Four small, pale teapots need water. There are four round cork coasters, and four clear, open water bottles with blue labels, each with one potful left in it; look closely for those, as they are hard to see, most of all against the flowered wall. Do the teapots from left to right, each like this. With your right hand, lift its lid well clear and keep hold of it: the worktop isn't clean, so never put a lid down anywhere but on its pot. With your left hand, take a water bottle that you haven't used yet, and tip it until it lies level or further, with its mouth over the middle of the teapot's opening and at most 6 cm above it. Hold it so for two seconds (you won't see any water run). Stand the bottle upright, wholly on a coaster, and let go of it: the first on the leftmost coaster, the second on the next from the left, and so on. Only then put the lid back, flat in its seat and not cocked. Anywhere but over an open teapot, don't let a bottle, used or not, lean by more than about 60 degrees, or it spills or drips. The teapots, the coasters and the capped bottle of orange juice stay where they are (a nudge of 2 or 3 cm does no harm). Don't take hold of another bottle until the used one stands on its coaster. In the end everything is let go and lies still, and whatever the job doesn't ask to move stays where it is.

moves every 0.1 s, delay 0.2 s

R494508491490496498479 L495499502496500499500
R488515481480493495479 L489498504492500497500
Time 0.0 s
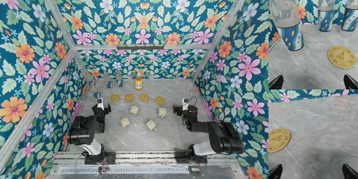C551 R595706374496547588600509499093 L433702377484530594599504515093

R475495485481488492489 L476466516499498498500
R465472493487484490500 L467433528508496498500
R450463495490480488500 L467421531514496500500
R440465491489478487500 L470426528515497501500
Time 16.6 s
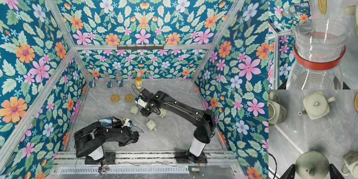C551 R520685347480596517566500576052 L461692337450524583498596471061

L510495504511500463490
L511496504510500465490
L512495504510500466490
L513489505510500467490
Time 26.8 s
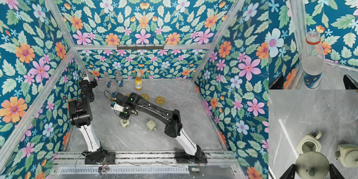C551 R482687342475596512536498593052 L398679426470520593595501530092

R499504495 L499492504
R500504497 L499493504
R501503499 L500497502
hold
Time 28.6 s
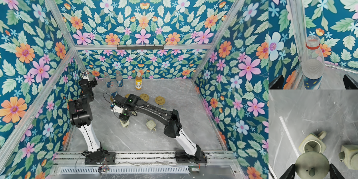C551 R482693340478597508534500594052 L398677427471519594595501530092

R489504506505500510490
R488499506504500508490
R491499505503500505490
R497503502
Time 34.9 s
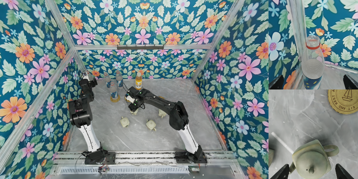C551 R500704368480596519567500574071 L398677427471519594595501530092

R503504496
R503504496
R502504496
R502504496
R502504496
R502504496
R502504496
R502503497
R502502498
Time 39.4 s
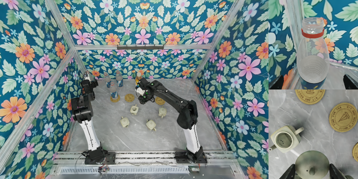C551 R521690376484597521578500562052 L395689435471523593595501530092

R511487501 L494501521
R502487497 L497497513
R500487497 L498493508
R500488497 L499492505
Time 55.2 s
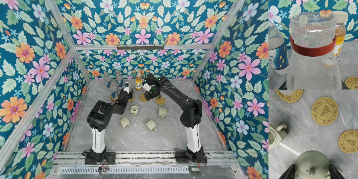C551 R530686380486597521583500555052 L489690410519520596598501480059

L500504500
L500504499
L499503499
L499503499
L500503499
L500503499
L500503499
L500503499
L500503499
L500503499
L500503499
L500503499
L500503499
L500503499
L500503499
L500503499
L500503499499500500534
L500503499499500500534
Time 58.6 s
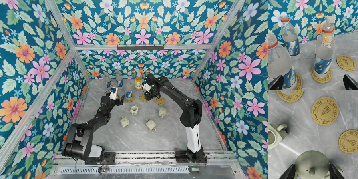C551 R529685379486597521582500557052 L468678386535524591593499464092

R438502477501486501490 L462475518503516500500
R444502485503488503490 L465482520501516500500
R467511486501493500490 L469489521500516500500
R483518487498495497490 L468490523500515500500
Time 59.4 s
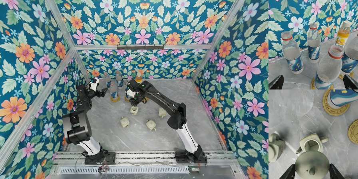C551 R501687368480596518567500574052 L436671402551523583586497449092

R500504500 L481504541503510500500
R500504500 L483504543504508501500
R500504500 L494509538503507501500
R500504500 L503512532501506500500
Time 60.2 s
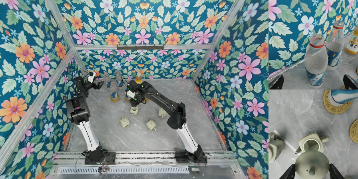C551 R501688368481597517567500574052 L425679427560520577579499439092

L503492500
L503492500
L502494500
L502497500
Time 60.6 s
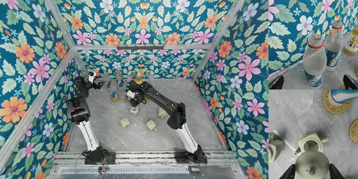C551 R501689368482597517567500574052 L426679427561520577578499438092

hold
hold
hold
hold
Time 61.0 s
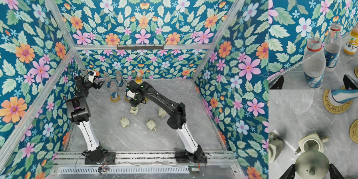C551 R501689367482597517567500574052 L426677427562520576577500437092

hold
R498508501502500502490
R496517501504500504490
R496522500505501505490
R491510504508501509490
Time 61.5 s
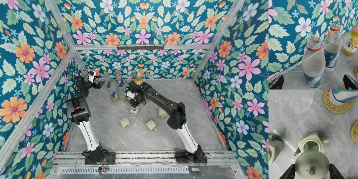C551 R502694367483597515567500574052 L427678427562520576577499437092

R487495509509501510490
R488495510506501508490
R492498508503501504490
R496502504
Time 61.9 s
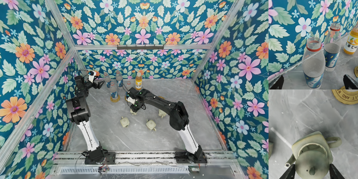C551 R502705365483597516567499575052 L427677427562520576577499437092

R498504502
R499506501499501500490
R499503501
R499501502
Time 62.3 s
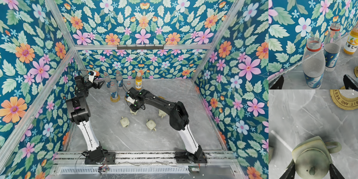C551 R501705366481597518567499575052 L427677427562520576577499437092

R499499502
R499499502
R499499502
R499499502
R499499502
hold
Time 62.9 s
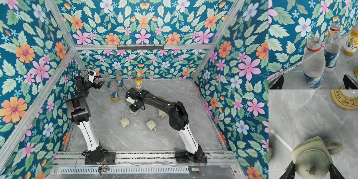C551 R501706366482597517567499575052 L427677427562520576577499437092

hold
hold
hold
R500499499500501500521
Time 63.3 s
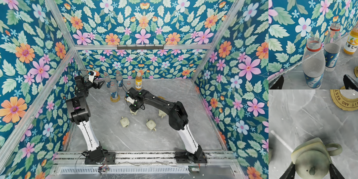C551 R500706367481597518567499575052 L427677427562520576577499437092

R500499499500501500521
R501499499500501500514
hold
hold
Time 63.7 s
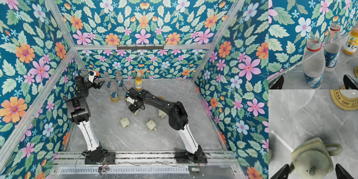C551 R500706367482597517567499574071 L427677427562520576577499437092

hold
R499483501503500503500
R498467502505500506500
R506457493505499506500
R514447485506499506500
R531449468504499503500
R543456455501498501500
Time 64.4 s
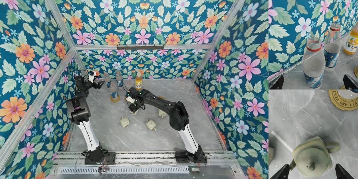C551 R501703366480596519568499574071 L427677427562520576577499437092

R552472444498497498500
R555482440496497496500
R550491445496497496500
R543497451496497496500
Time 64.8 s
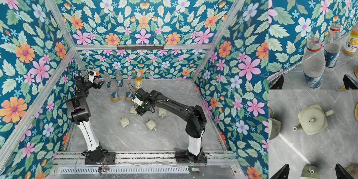C551 R516691352481596518567499574071 L427677427562520576577499437092

R530506464495498496500
R522513473495498495500
R512511484496499496500
R507505489497499498500
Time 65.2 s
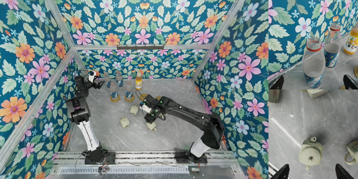C551 R529691338486598514565499576071 L427677427562520576577499437092

R502499494
R502498495
R501498495
R501498495
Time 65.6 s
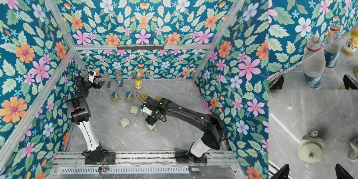C551 R531694336489599511565499576071 L427677427562520576577499437092

R501498496
R501498497
R502498498
R501499498
hold
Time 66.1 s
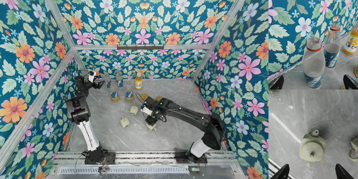C551 R531693335489599510565499576071 L427677427562520576577499437092

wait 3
R501508500499500498500
R501515499497500496500
R501523498495500494500
R501531498494500492500
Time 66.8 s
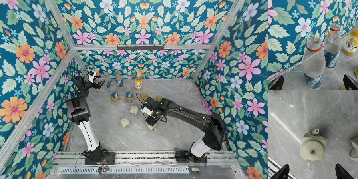C551 R532693335489599510565500576071 L427677427562520576577500437092

R502534498493500491500
R502532499494500492500
R500523501496500494500
R500518501497500496500
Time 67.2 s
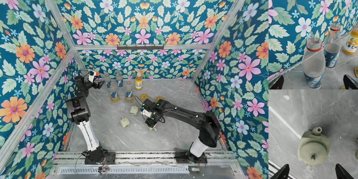C551 R533700333496600504564500576071 L427677427562520576577500437092

R499513501498500497500
R499510502
R500509501
R499509501
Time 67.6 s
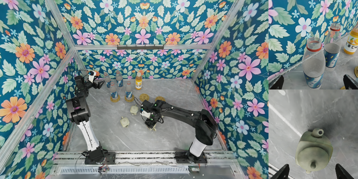C551 R533704333499600502564500577071 L427677427562520576577500437092

R499509502
R500509501
R500507501
R500503501
hold
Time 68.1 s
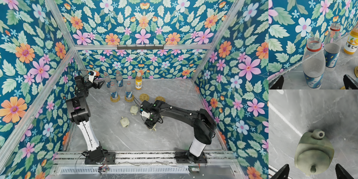C551 R533705333500600501564500577071 L427677427562520576577500437092

hold
hold
R500500501500500500470
R500500500500500500470
R500500500500500500484
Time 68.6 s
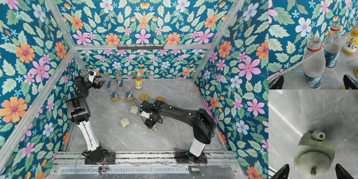C551 R533706333500600500564500577064 L427677427562520576577500437092

R500500501500500500490
R500500501500500500490
R500500500500500500490
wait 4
R499490502502500503490
R498481503504500505490
R498467502507500509490
R498453501510500512490
R508442501512503514490
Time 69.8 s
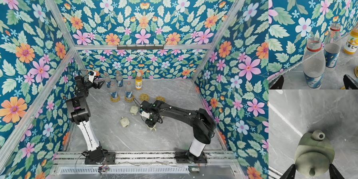C551 R533705334500600501564499577052 L427677427562520576577500437092

R519440499511506513490
R539446501507512509490 L504505510501499501500
R555454505504518506490 L509511519502497501500
R570463509501524502490 L516519526502498500500
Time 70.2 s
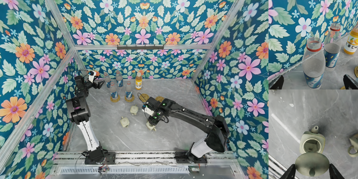C551 R534689334486598513566499575052 L427677427562520576577500437092

R576468509500526501490 L521525528
R576473510500528500490 L522525526
R574474511501528501490 L520522524500499500500
R560476511503524501490 L515514519
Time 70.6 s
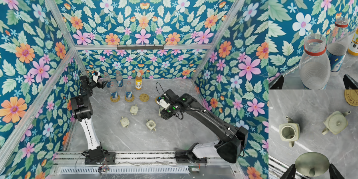C551 R556678340488597520584499554052 L433685434562520576577500437092

R549476512504520502490 L510508515501500500500
R526480507505510502490 L503502508
R511484503504503502490 L499499504
R501487500504499501490 L497498501
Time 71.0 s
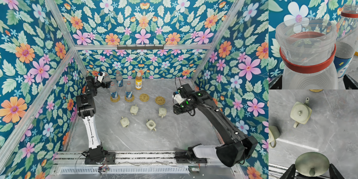C551 R576674344495598521596499527052 L439691440563520575577500436092

R499488500504498501490 L497498501
R499488500505499502490 L498498501
R499488501505499502490 L498498501
R499489501504499501490 L498498501
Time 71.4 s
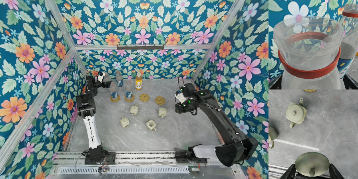C551 R579673344496598521597499525052 L439692440563520575577500436092

R498492501503499501490 L498499501
R499497500 L498499500
hold
hold
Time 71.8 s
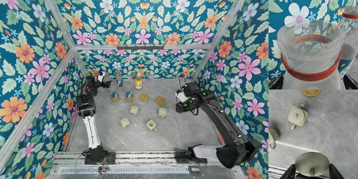C551 R578670345494597525597499526052 L439691441563520576577500436092

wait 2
L500501500500500500460
L500501500500500500460
L500501500500500500473
L500501500500500500486
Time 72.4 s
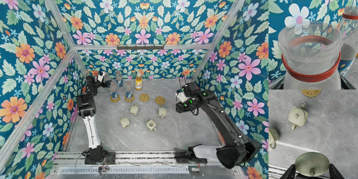C551 R578670345494597525597499526052 L439691441562519576577500436061

L500501500500500500487
L500501500500500500487
L500489499501500500490
L501477498503500501490
L499454494505498502490
L498432491507497503490
L500408485509495504490
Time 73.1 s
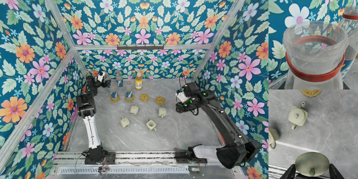C551 R578670345494597525597499526052 L439691441562520576577500436060

L505393479510495504490
L512394473509494503490
L516405470506493501490
L528421467501493499490
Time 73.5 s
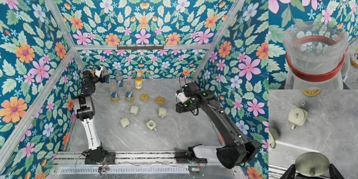C551 R578670344494597525597499526052 L438667438558514580580509440060

L537432466498493497490
L546442461496493494490
L549447456496493493490
L551458449494494492490
